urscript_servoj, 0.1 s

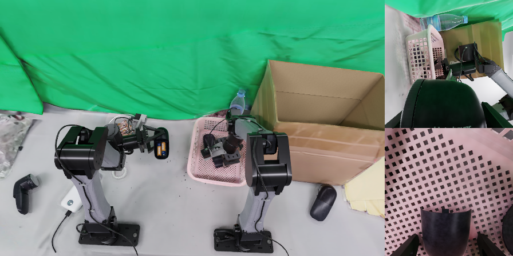R joints 5 108 67 -52 -11 -106, 310 -166 17, -7 19 -98, 94 35 0, 71. L joints 2 113 31 80 75 -81, 337 83 125, 28 -96 -2, -11 -6 99, 76. Camera -109 -40 877, 55 0 -84, 4 -100 2
servoj([0.0820, 1.8898, 1.1747, -0.9014, -0.1847, -1.8485]) # right
rq_move(57) # right
servoj([0.0370, 1.9662, 0.5436, 1.4032, 1.3151, -1.4161]) # left
rq_move(43) # left

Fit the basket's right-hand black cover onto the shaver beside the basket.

servoj([0.0810, 1.8923, 1.1777, -0.9070, -0.1828, -1.8487]) # right
rq_move(121) # right
rq_move(156) # left
